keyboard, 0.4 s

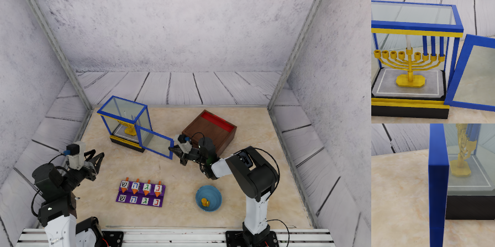R -69 751 490, -92 13 36, 37 -1 93, 3. L -337 632 388, 36 18 91, 93 -6 -36, 39. Camera 879, 0 76 65, 100 0 0

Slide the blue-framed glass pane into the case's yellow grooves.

R> a10 r11 w4 k1 l2 x3
